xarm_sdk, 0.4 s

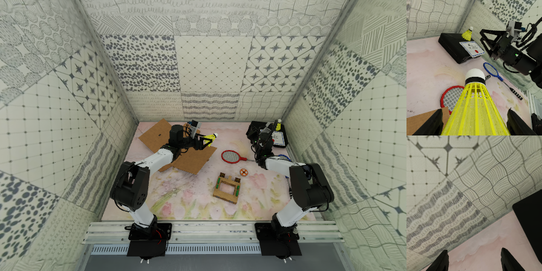R 498 -255 206, 99 -3 -11, -9 -78 -62, 53. L 400 26 226, 34 -92 -19, -77 -39 51, 64. Camera -94 53 859, 63 0 -77, 0 -100 0
right.set_servo_cartesian([497.9, -254.8, 206.4, -100.0, -51.2, -84.1])
right.set_gripper_position(497)
left.set_servo_cartesian([400.2, 26.0, 226.0, 110.8, -57.1, 2.6])
left.set_gripper_position(592)

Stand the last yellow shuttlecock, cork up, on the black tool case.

right.set_servo_cartesian([434.3, -144.1, 241.6, -96.2, -27.2, -52.8])
right.set_gripper_position(500)
left.set_servo_cartesian([400.0, 26.2, 226.2, 110.8, -57.1, 2.5])
left.set_gripper_position(542)
